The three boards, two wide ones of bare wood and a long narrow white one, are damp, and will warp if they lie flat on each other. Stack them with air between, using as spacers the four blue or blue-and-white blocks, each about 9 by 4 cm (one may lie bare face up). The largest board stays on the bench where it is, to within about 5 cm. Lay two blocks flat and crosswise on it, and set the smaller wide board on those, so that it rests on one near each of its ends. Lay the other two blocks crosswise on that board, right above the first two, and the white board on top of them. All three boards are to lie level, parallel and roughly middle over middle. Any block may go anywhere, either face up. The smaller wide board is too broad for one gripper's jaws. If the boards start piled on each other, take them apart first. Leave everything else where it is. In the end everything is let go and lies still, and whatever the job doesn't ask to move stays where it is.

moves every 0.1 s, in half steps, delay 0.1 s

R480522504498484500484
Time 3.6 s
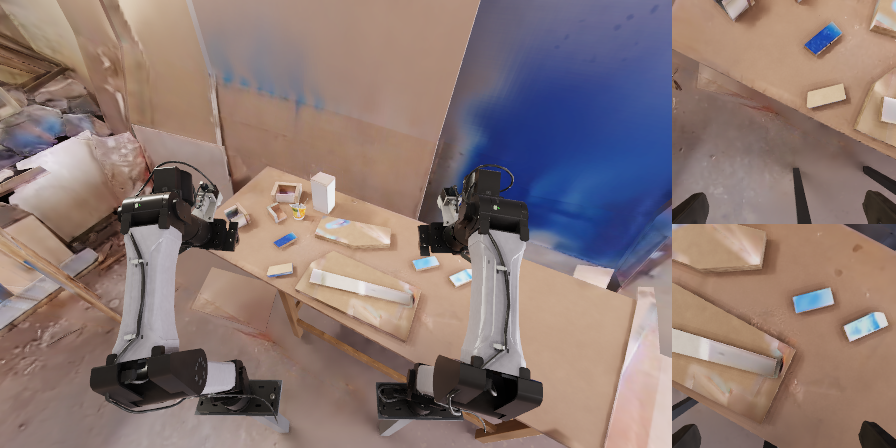C548 R562632356499589546600502500092 L427632361501588547600501495092

R461546509498470500484
R461546509498468500491
R447540512504460499500
R442532517510454498500
R448526513510460500500
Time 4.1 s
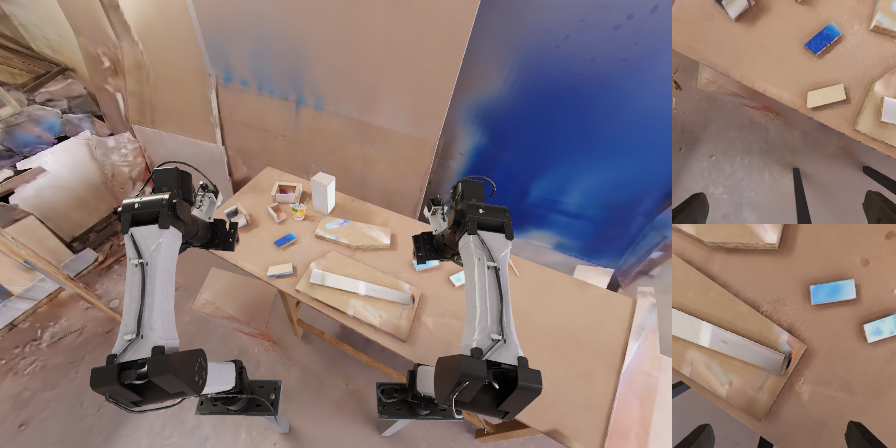C548 R557642357493592539599502513077 L427632361501588547600501495092

R446532514508456500500
R442536517508454500500
R445532512508458500500
R443536512508456500500
R442540517509452502500
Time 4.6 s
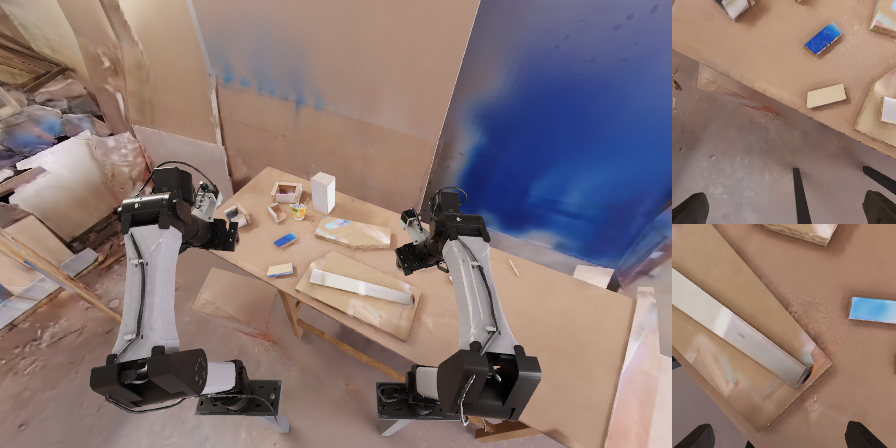C548 R548653359484592535593502536077 L427632361501588547600501495092

R448534513507458503500
R444540516505456503500
R441550519504452501500
R448546513502458502500
R445552512502456502500
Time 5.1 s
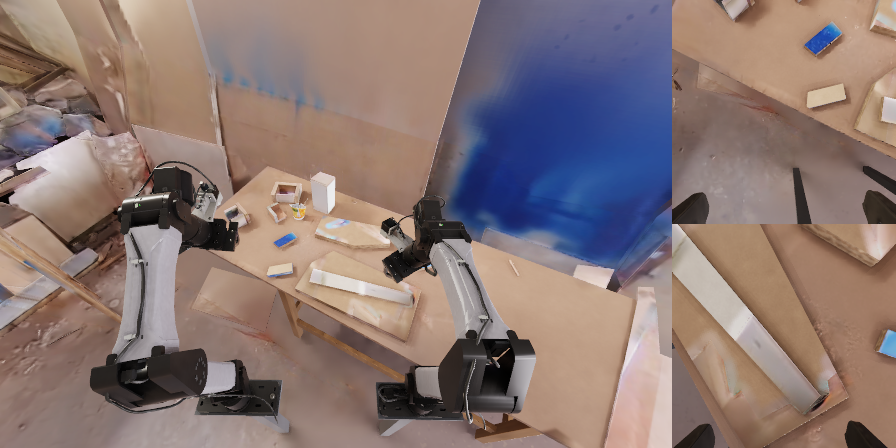C548 R540662360477592531582502557077 L427632361501588547600501495092

R442552515502452502500
R447546512502458502500
R443554512500454502500
R443556512502452502500
R449546509501458504500
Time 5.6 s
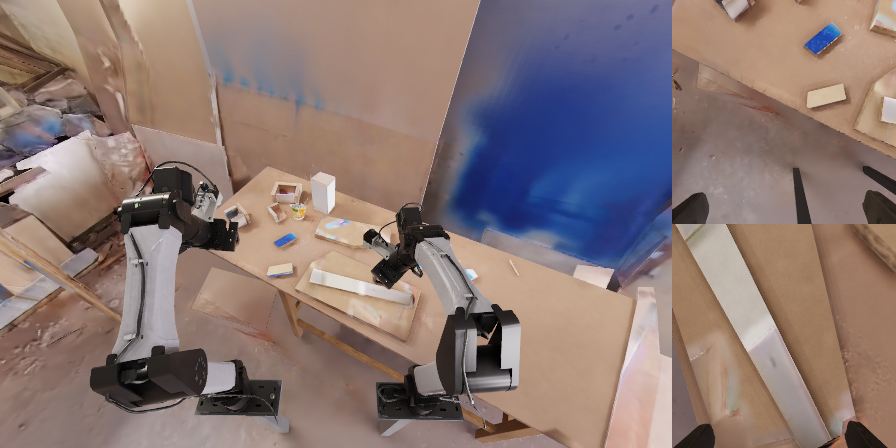C548 R532673362472593524566501575077 L427632361501588547600501495092

R448552507500458502500
R452548506501458504500
R450550505501458504500
R461536500499468504500
R467530497501472504500
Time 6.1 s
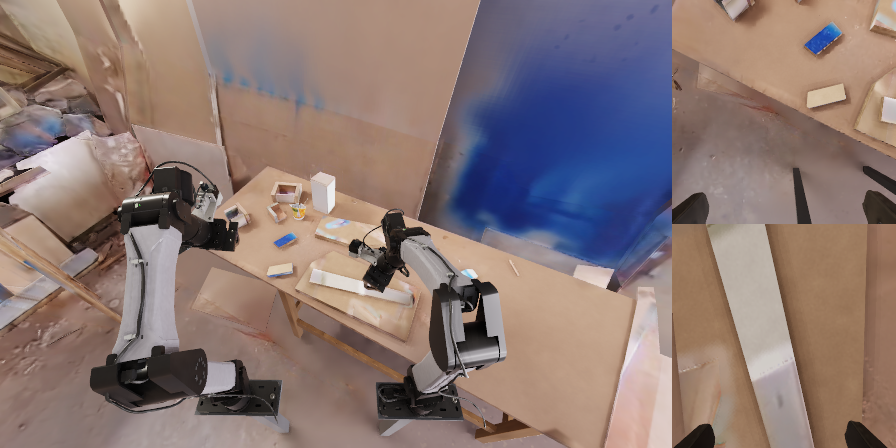C548 R525683364468593516548501588077 L427632361501588547600501495092

R471526496501474504500
R470530494498474502500
R472530492495478503500
R474526491495480503500
R476522491497482505500
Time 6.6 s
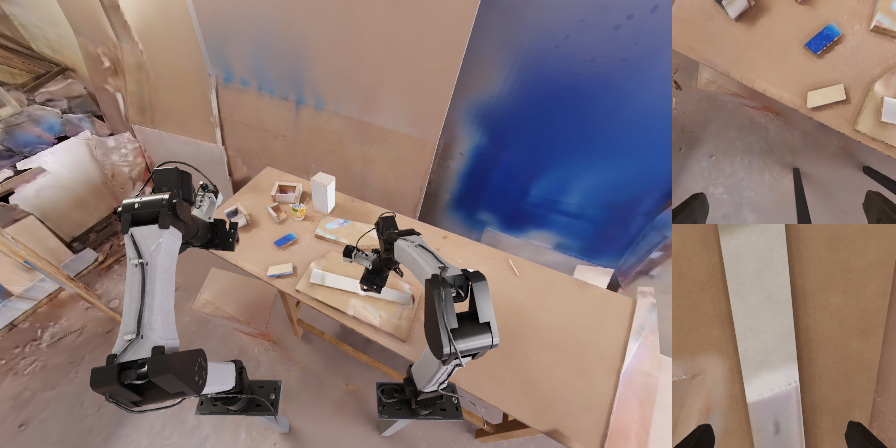C548 R522688366467594514538499593077 L427632361501588547600501495092

R477522491497482505500
R477522489495482505500
R477520489495482503500
R479516486495486503500
R481508486495488505500
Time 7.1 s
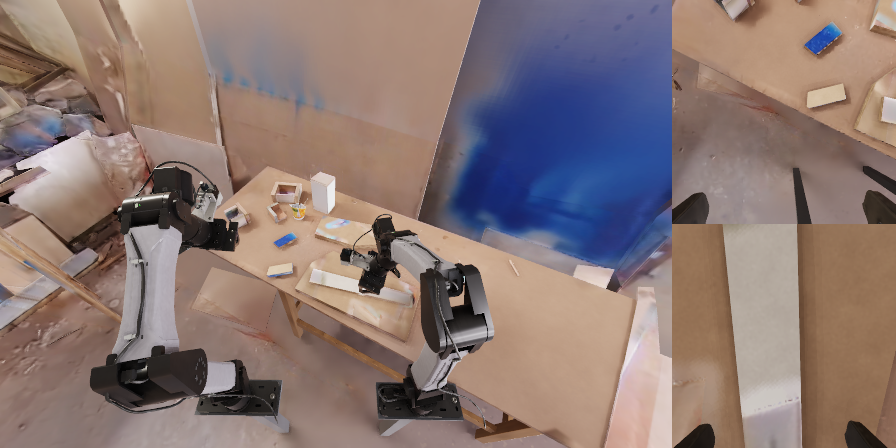C548 R520691366467594512532499595077 L427632361501588547600501495092

R485506487495492505500
R487506487495492505500
R487506487493492506500
R489506486493494504500
R491506488494496501500
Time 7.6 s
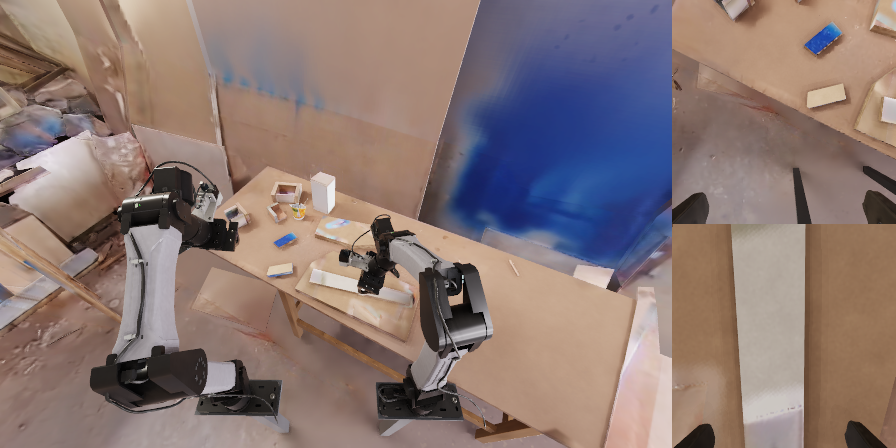C548 R519691366465593511529499596077 L427632361501588547600501495092

R494502491
R499500494
R501500496
R503500497
R503500497
R503500497
R503500497
hold
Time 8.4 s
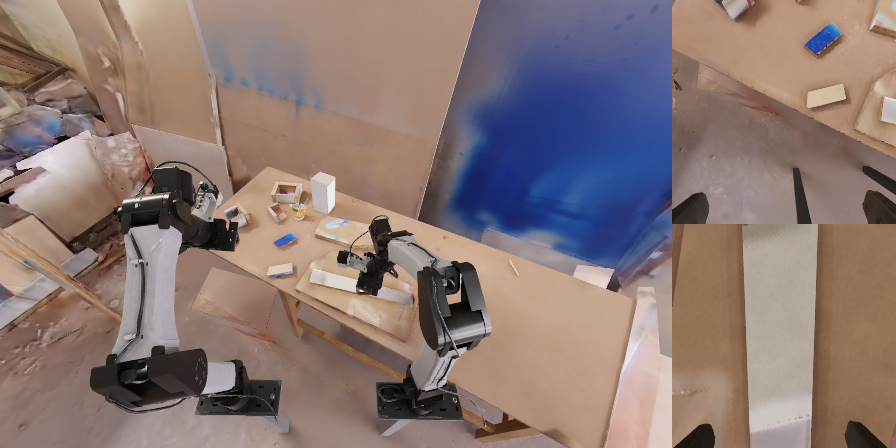C548 R518692365464593510527500596077 L427632361501588547600501495092

hold
hold
hold
R498514502
R495526503
R493534504
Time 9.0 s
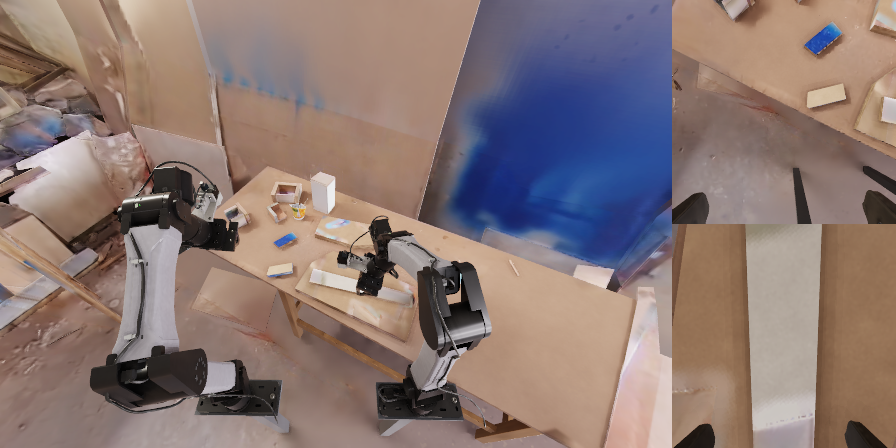C548 R518692364465593508527502596077 L427632361501588547600501495092

R492528508
R489522515
R487518517507500503500
R489520517507500503500
R489522515
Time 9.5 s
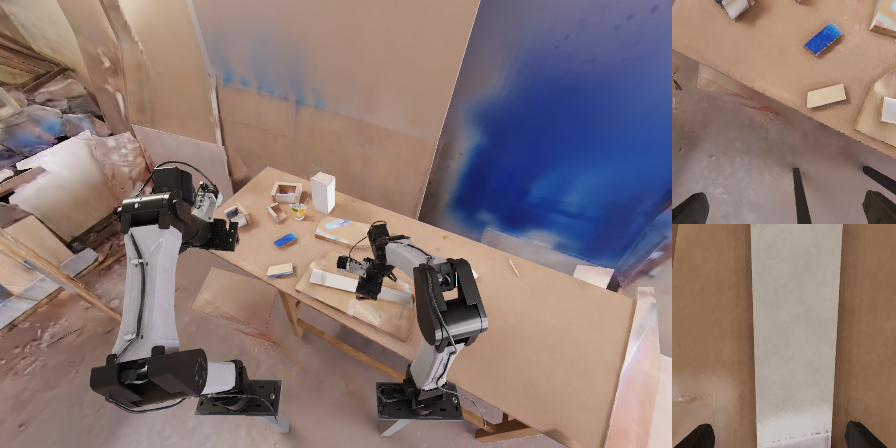C548 R518697363465594506526504596077 L427632361501588547600501495092

R487522515
R487520515
R487516513
R488510513
R490504512
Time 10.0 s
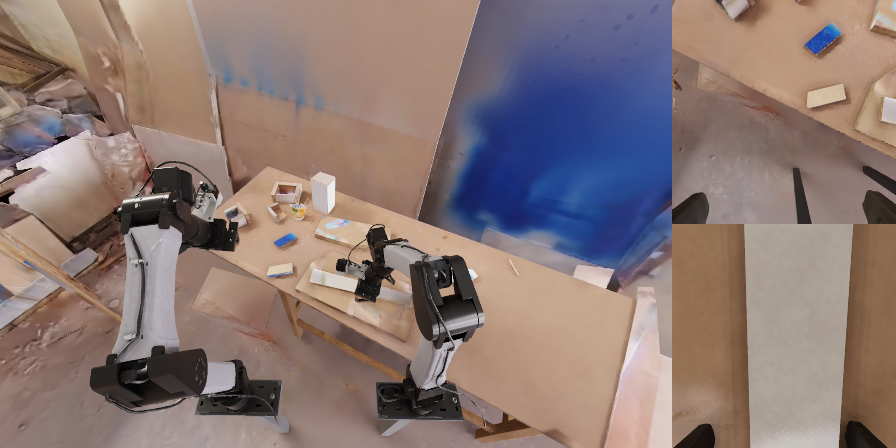C548 R517700363465593506526503597077 L427632361501588547600501495092

R492504512
R492504512
R494504510
R495502505
R497502503
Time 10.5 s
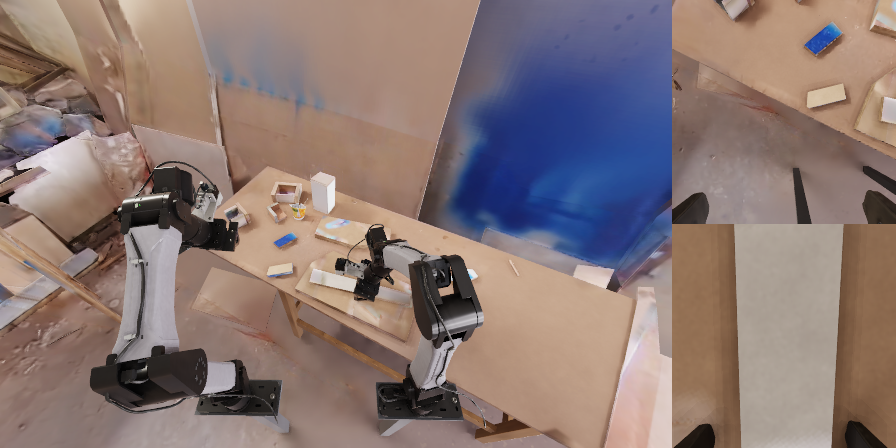C548 R516701365464593508526502597076 L427632361501588547600501495092

hold
hold
hold
hold
R500502498498500498495
R500502498498500498495
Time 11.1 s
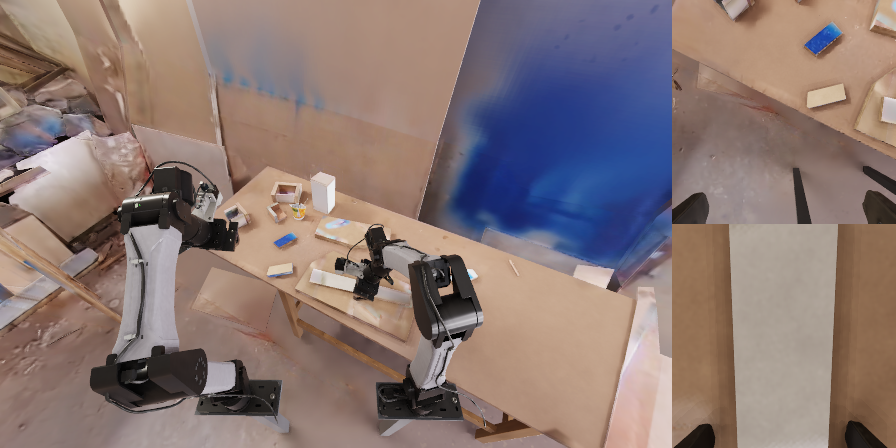C548 R516701365464593509527501596075 L427632361501588547600501495092

R502502498498500498492
R500500498498500498492
R502500498498500498492
R501500496498500498492
R501500496498498498492
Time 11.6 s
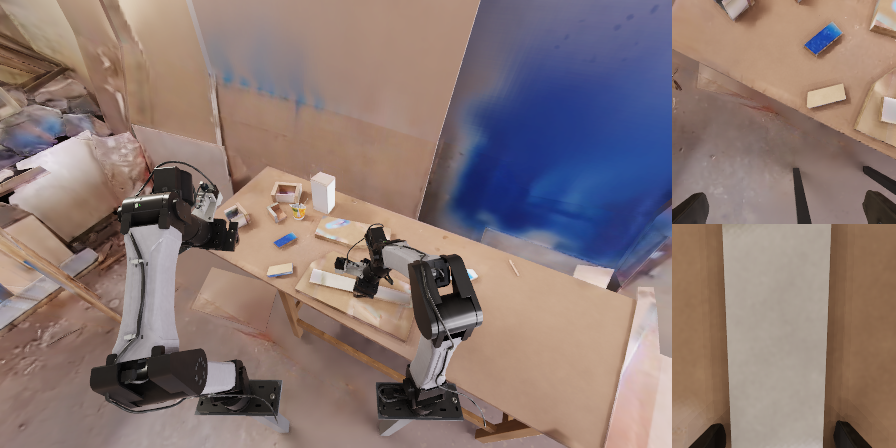C548 R516701366464593510527500596062 L427632361501588547600501495092

R501500494498498498492
R503500495498500498492
R503500495498500498492
R503500495498500498492
R503500495498500498492
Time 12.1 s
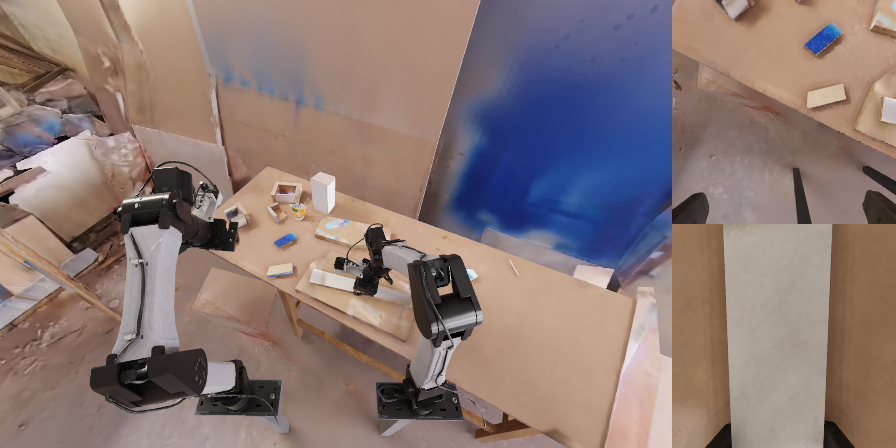C548 R515701366464593510527500596047 L427632361501588547600501495092

R503500495498500498492
R503500495498500498495
R503500495498500498495
R503474495498500498506
R503448497
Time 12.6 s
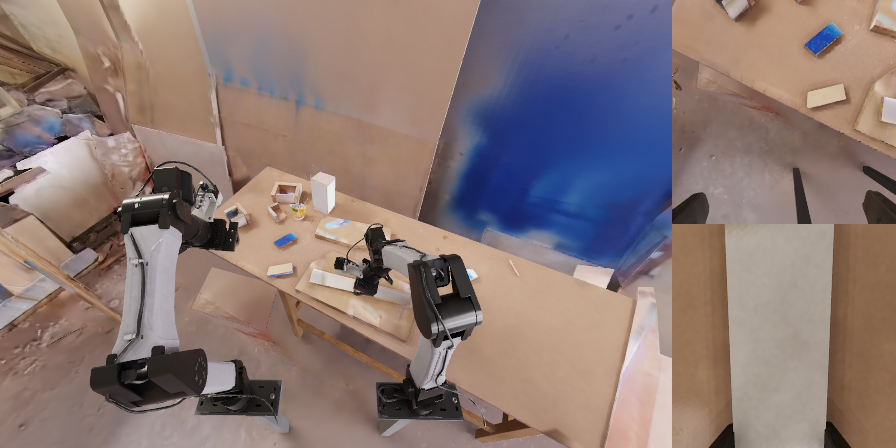C548 R515701366464593509527501596046 L427632361501588547600501495092

R527438492502510500500
R551434491509520502500
R566434492513526503500
R581444488515532503500
R587460485513532501500
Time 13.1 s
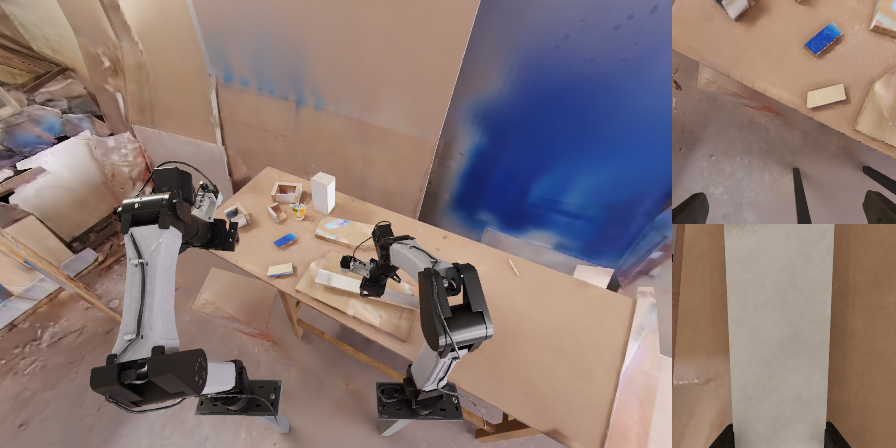C548 R522694360466594506533506594046 L427632361501588547600501495092

R586472479512532499500
R586476481512532499500
R586478483514532499500
R587478485516530499500
R586482483516528499500
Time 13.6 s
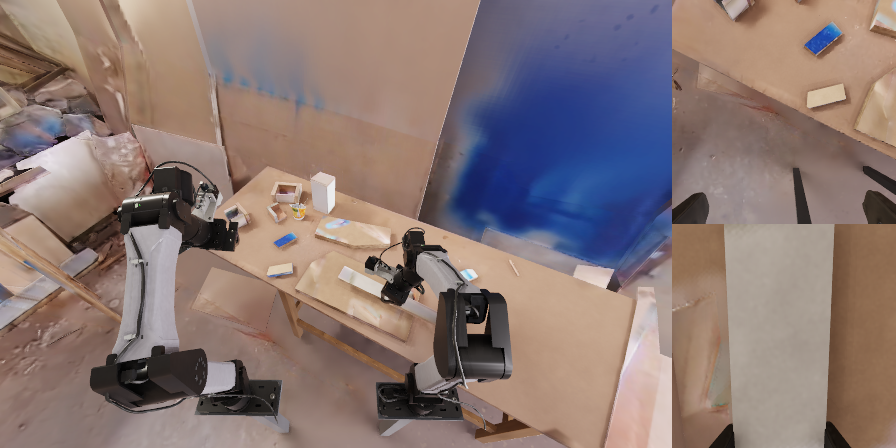C548 R538691354468594512553507584046 L427632361501588547600501495092

R586484481516526499500
R586486481516524497500
R586488481516524497500
R584490482518522496500
R582490480518522496500
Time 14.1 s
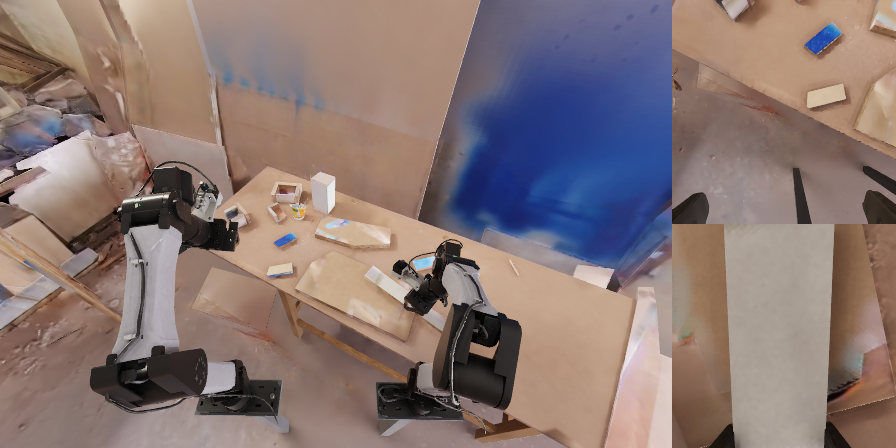C548 R556691347472594518570507571046 L427632361501588547600501495092

R582494480518522496500
R582494480518522496500
R580496483517522494500
R580502483515520495500
R582508482515520495500
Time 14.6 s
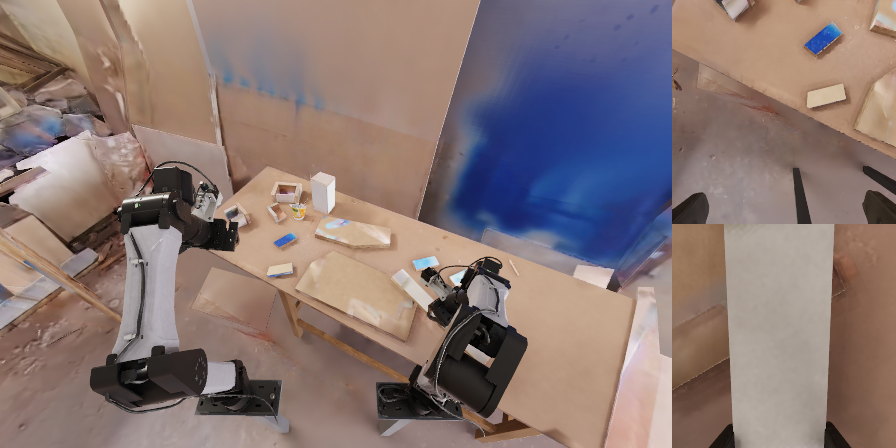C548 R572692341477594524583506555046 L427632361501588547600501495092

R582514482513520495500
R575526488515520495500
R565530496516518490500
R558530504516516488500
R553524509518512488500
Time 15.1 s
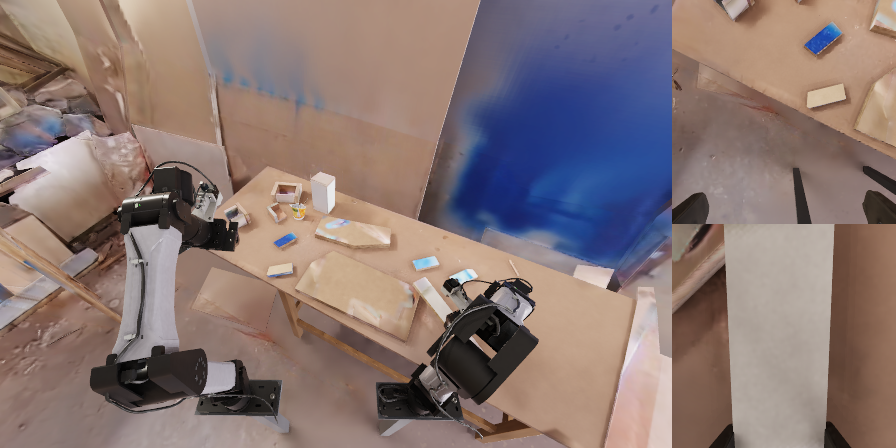C548 R583698334479594526591509541046 L427632361501588547600501495092

R552518513517512486500
R544512515517508486500
R536512515515504486500
R534514513513504487500
R531518512512502487500
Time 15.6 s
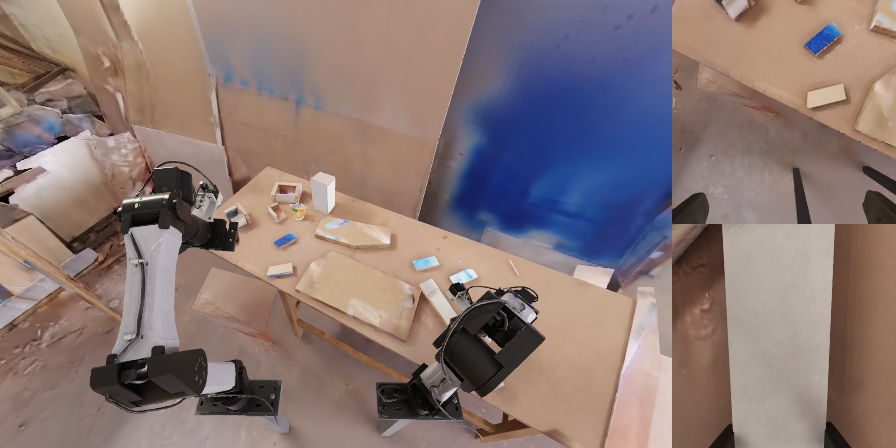C548 R587702333480594529593508536046 L427632361501588547600501495092

R529518512511502485500
R529516512511502485500
R529514512511502485500
R529508512511502485500
R529502512511502485500
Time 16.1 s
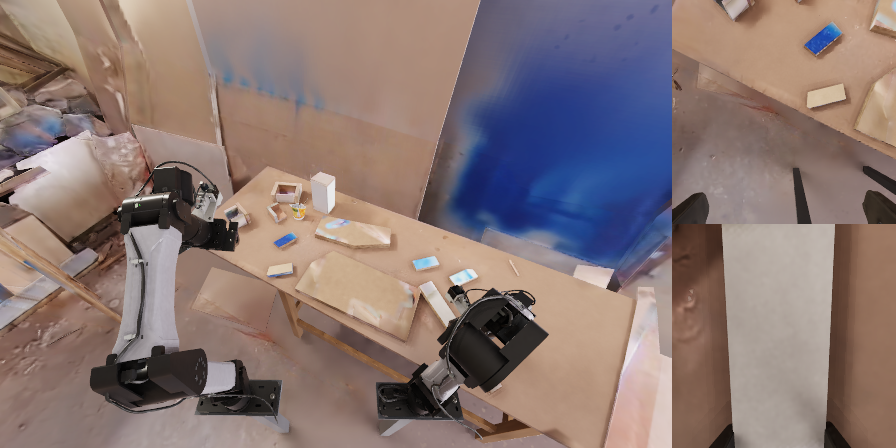C548 R587705333480594529593508536046 L427632361501588547600501495092

R529498510511502485500
R527498511512502487500
R526498509510502488500
R526498509510502488500
R523498509510502488500
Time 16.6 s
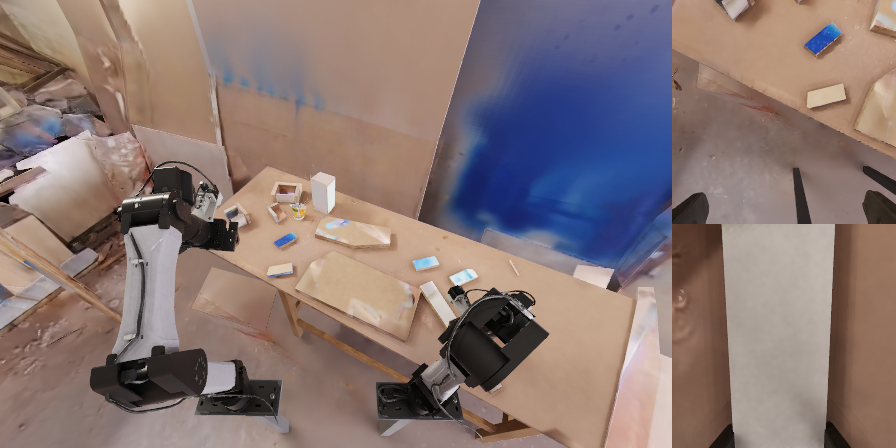C548 R588706334481593530593507535046 L427632361501588547600501495092

R520496508508500490500
R516496509508500490500
R516496507506500490500
R514496507505500493500
R511496506505500493500
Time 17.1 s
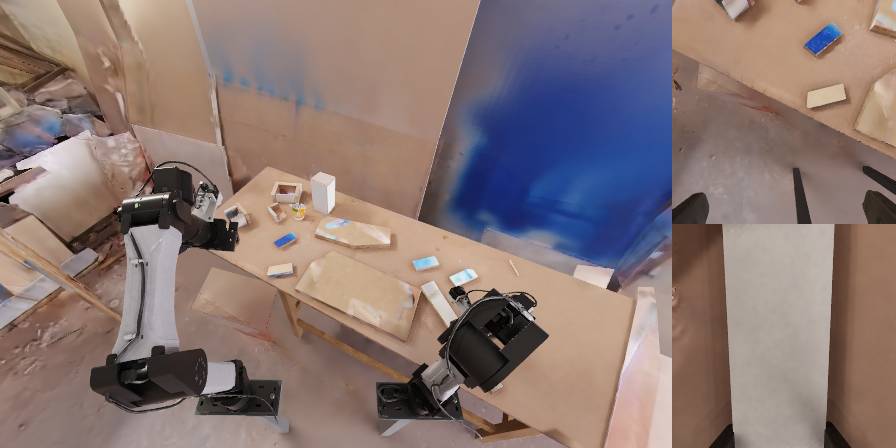C548 R589706334483593532594505535046 L427632361501588547600501495092

R509496504503500495500
R502496502
R500496500
hold
R498496500
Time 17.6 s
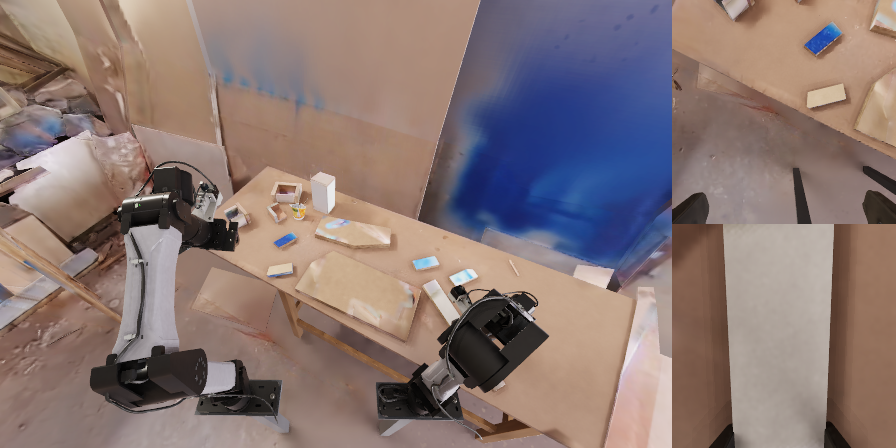C548 R591706335486593534594501535046 L427632361501588547600501495092

R498496500500500500525
R498498498500500500525
R498498498500500502515
R498502498
R496502499
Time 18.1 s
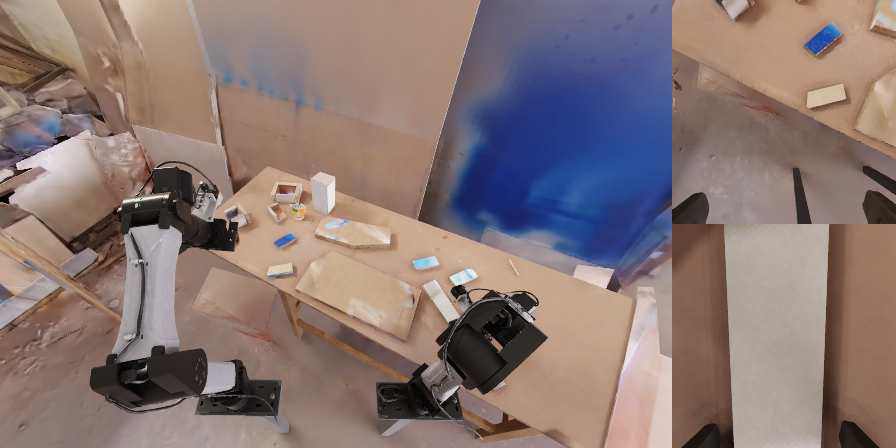C548 R591705335487593535594500535070 L427632361501588547600501495092

R496502499
R498472492 L506518507498510500469
R499444488 L512536516498522500469
R502434489 L514540517498524500484
R508438508500514500495 L520546526500534500500
R504456520498530502495 L524548534504540499500
